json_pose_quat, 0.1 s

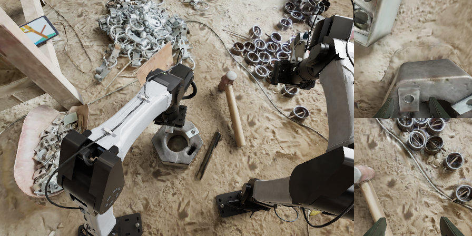R 330 -398 191, 42 -17 -89, -37 -93 0, 63. L 295 -25 76, 1 -2 -100, -35 -93 2, 45. Camera 45 4 682, 40 -8 -91, -19 -98 0
{"right": {"position": [0.330, -0.398, 0.191], "rotation": [0.046, 0.955, -0.184, 0.229], "gripper": 0.063}, "left": {"position": [0.295, -0.025, 0.076], "rotation": [0.010, 0.984, -0.180, 0.008], "gripper": 0.045}}

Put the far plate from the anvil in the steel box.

{"right": {"position": [0.330, -0.398, 0.190], "rotation": [0.046, 0.955, -0.185, 0.229], "gripper": 0.064}, "left": {"position": [0.289, -0.020, 0.064], "rotation": [-0.002, 0.984, -0.180, -0.009], "gripper": 0.046}}
